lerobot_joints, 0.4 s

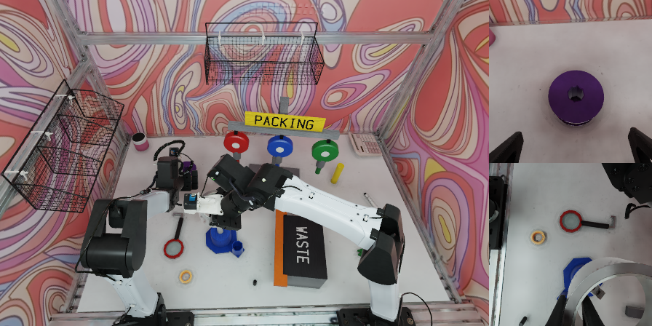R joints 60 114 112 -57 -14 -30, 217 143 220, 5 55 -83, 100 3 7, 16. L joints -4 102 51 12 -3 -2, 466 282 88, 79 0 -62, 0 -100 0, 95. Camera -114 67 872, 63 -1 -78, -2 -100 0
{"right_j1.pos": 59.5, "right_j2.pos": 113.7, "right_j3.pos": 111.9, "right_j4.pos": -57.1, "right_j5.pos": -13.8, "right_j6.pos": -29.6, "right_grip.pos": 16, "left_j1.pos": -4.1, "left_j2.pos": 101.6, "left_j3.pos": 51.1, "left_j4.pos": 12.4, "left_j5.pos": -3.0, "left_j6.pos": -2.1, "left_grip.pos": 99}

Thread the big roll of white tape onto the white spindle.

{"right_j1.pos": 59.8, "right_j2.pos": 114.6, "right_j3.pos": 100.2, "right_j4.pos": -44.0, "right_j5.pos": -12.2, "right_j6.pos": -27.7, "right_grip.pos": 0, "left_j1.pos": -4.1, "left_j2.pos": 101.6, "left_j3.pos": 51.1, "left_j4.pos": 12.4, "left_j5.pos": -3.0, "left_j6.pos": -2.1, "left_grip.pos": 100}
